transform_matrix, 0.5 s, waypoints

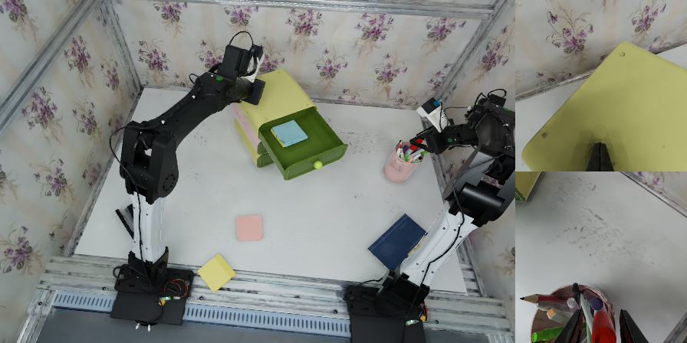R 460 -419 149, 46 49 -74, 70 -71 -3, 31. L 530 89 239, 74 -30 -61, -37 -93 -1, 0. Camera -196 28 875, 56 3 -83, 9 -100 2
right matrix: 0.540 0.702 0.463 0.460 0.508 -0.711 0.485 -0.419 0.670 -0.027 -0.742 0.149; gripper: 0.031
left matrix: 0.559 -0.375 0.739 0.530 -0.231 -0.927 -0.295 0.089 0.796 -0.006 -0.605 0.239; gripper: 0.000

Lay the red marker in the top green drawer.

right matrix: 0.541 0.699 0.468 0.457 0.506 -0.715 0.482 -0.425 0.671 -0.024 -0.741 0.149; gripper: 0.030
left matrix: 0.593 -0.375 0.712 0.526 -0.242 -0.927 -0.287 0.089 0.768 -0.003 -0.641 0.227; gripper: 0.001
